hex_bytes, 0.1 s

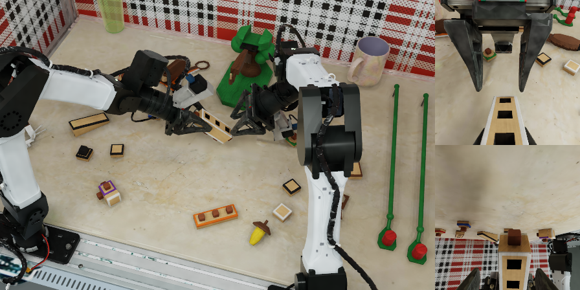R 46 841 763, -70 71 2, -2 0 -100, 50. L -20 832 757, 87 49 -1, 0 -1 -100, 31. Camera 952, 0 77 64, 100 0 0

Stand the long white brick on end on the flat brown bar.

80080080080080080077A7B076873887577A756FFF
